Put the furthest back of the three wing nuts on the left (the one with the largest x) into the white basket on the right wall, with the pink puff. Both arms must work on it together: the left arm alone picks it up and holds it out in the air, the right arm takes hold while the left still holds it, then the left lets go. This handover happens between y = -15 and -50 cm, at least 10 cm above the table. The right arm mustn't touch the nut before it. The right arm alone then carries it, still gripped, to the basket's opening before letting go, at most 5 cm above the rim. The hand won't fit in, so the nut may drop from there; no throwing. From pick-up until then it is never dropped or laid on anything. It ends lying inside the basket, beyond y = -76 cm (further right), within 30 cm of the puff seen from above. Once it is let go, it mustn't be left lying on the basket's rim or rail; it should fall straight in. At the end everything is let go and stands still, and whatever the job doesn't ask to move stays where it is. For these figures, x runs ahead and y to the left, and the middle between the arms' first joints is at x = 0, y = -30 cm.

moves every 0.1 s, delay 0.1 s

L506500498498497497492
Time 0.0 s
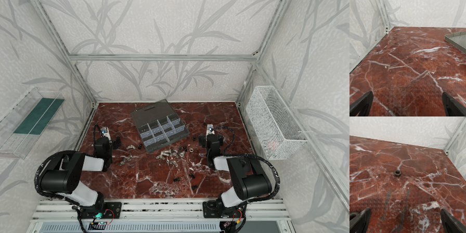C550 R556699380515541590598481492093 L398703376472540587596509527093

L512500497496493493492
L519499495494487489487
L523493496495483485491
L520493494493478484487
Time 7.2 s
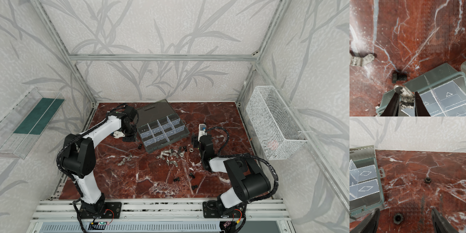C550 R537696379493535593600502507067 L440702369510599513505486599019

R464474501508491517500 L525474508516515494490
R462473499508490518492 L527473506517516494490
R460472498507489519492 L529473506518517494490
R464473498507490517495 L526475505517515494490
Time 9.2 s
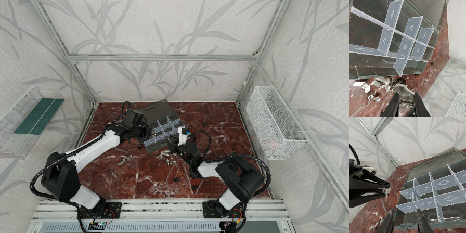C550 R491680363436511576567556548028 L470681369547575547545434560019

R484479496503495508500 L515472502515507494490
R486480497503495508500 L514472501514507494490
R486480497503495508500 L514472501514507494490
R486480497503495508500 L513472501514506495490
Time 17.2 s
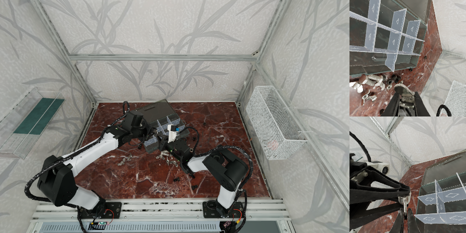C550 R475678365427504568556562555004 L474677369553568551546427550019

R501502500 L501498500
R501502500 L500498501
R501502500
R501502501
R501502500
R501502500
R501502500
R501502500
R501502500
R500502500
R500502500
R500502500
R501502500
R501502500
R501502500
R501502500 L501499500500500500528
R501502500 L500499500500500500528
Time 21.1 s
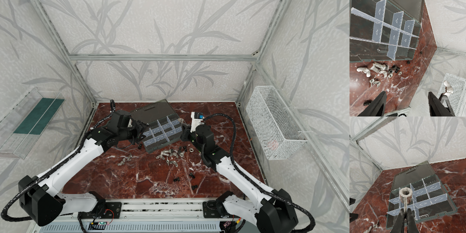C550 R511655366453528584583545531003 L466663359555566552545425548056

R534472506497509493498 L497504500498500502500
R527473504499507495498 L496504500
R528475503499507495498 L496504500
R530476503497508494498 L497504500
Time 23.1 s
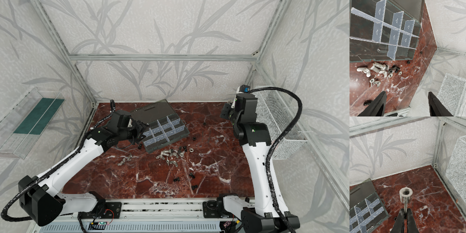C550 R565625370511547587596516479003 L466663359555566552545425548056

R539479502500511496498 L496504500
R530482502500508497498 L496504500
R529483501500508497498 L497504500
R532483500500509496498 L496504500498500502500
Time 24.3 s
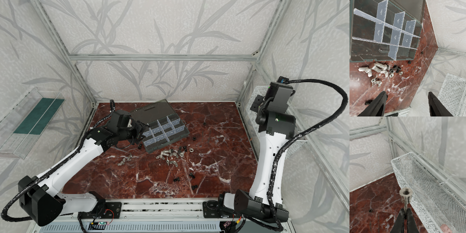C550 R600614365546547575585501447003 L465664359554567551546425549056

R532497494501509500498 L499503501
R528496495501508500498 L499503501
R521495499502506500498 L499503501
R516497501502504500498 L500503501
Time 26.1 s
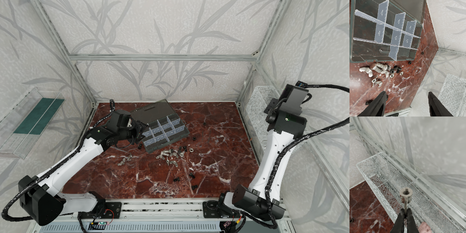C550 R615616358559550564574498433003 L465664359554567551546426549056

R504505507 L500502500
R504504506
R502501504
R501497502
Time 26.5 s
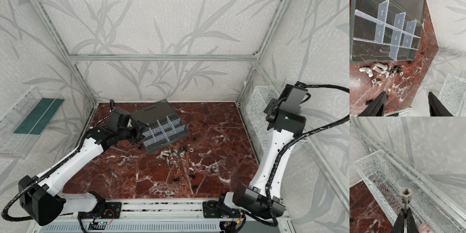C550 R616618359558552563574498433003 L465664359554567551546426549056

R500496502503499500498
R500496502503499500498
R499496502503499500498
R498494503504499500498
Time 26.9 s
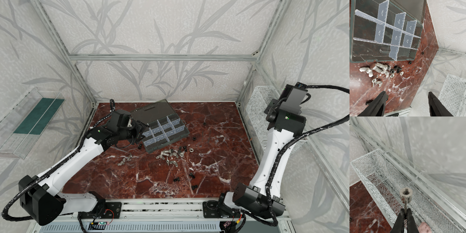C550 R617619359559552562574497433003 L465664359554567551546426549056

R498493503504499500498
R498493503504499500498
R498493503504499500498
R498493503504499500498
R498493503504499500498
R498493502503499500498
R498494502
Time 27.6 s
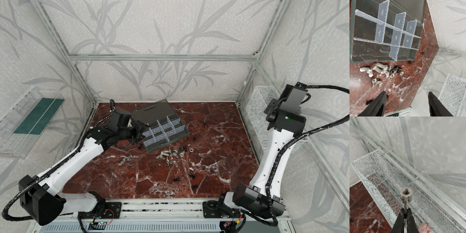C550 R617619359558552563574498433003 L465664359554567551546426549056

R498495501
R499495501
R499495501
R498495501502499499526
R499495501502499499526
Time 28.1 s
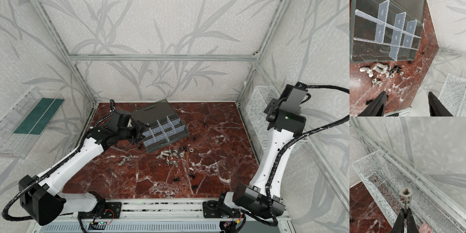C550 R616619360558551563574499433006 L465664359554567551546426549056

R498495500502499499517
R498497499
R498498499
R498499498
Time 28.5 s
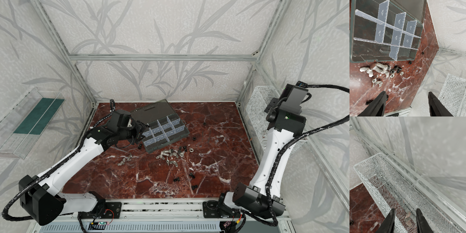C550 R617618360559550564574499433027 L465664359554567551546426549056

R496494496500500500511
R494489494500500500511
R491480491500500500516
R489473488499500501511
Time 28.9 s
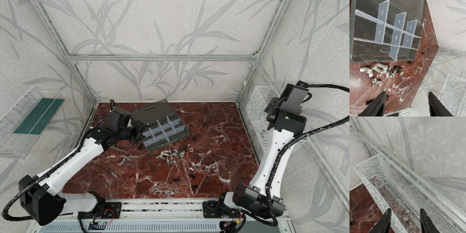C550 R616616360559549564574500433040 L465664359554567551546426549056

R487474487498500501516
R487480486496500502511
R489490486494500502517
R491495488494501502512
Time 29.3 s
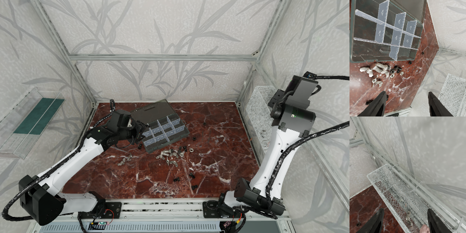C550 R613604357559545567575502433060 L465664359554567551546426549056

R494503491493501503506
R496507493494501502500
R498508494495501502500
R498508495495501502500
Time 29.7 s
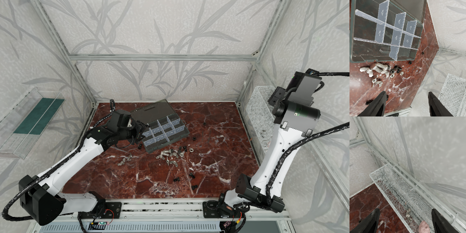C550 R612602356558547566575501434069 L465664359554567551546426549056

R498507495496501501500
R498506496496501501500
R499504496497501501500
R499504497497501501500
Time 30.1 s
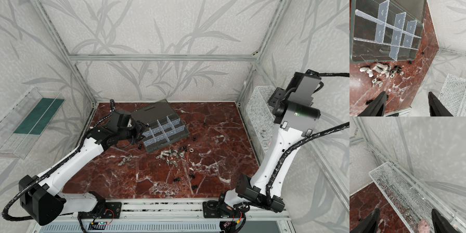C550 R612603356558548566575501433069 L465664359554567551546426549056

R499504497
R499503497
R499502496
R499503497
R499502497
R499502497
R499502497
R499502497
R499502497
R499502496
R499502496
R499502496
R499502496
R499502497
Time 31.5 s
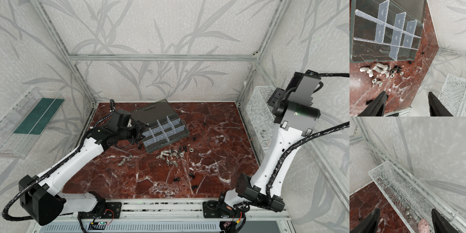C550 R612603356558549565574501433069 L465664359554567551546426549056

R499502497
R499502498
R499502499
R499502500
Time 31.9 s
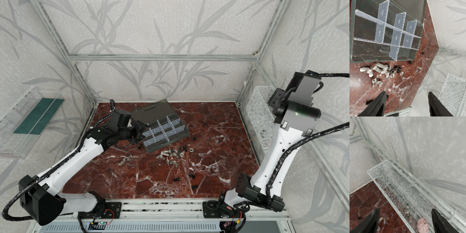C550 R612603355558550564574500433069 L465664359554567551546426549056

hold
hold
hold
hold
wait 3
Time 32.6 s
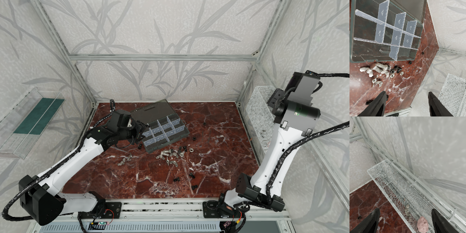C550 R612604355558550564574500433069 L465664359554567551546426549056

hold
hold
hold
hold
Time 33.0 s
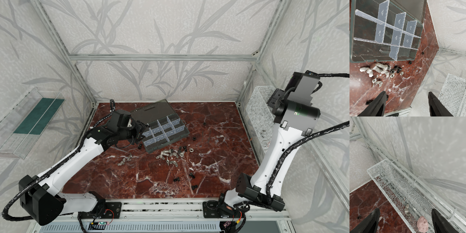C550 R612604355558550564574500433069 L465664359554567551546426549056

hold
hold
hold
hold
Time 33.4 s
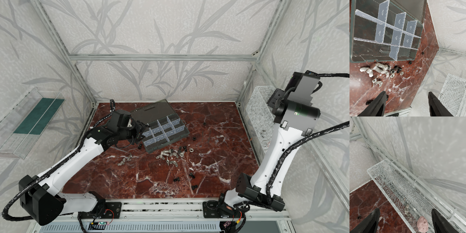C550 R612604355558550564574500433069 L465664359554567551546426549056

done
